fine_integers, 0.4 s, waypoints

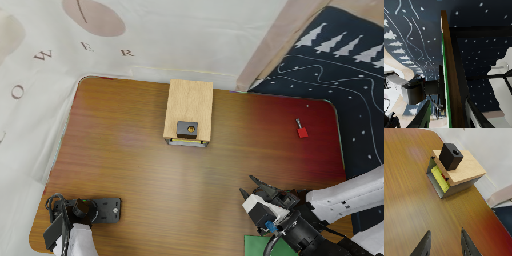R 61 -147 171, 71 51 -49, 70 -60 39, 35. L -219 -179 2, 39 -92 -8, -1 9 -100, 42. Camera 85 -3 609, 27 -3 -96, -4 -100 2
6114,-14725,17065,-22616,-13655,-15465,3477,-21904,-17942,201,-3969,20790,-19067,4179

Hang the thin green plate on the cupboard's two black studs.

6092,-14717,17062,-22607,-13661,-15461,3354,-21902,-17941,201,-3971,20789,-19067,904
